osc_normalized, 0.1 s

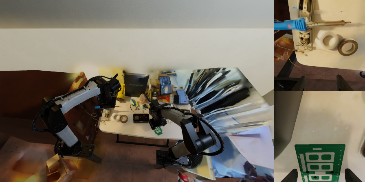R 199 -206 14, -2 -1 -100, 48 -88 0, 68. L 245 131 146, 0 0 -100, 9 -100 0, 45. Camera -126 -69 826, 62 3 -79, 8 -100 2

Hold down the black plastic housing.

[-0.016, -0.005, 0.070, -0.003, 0.003, 0.007, -0.45, -0.002, -0.039, -0.010, 0.000, 0.000, 0.000, 0.05]
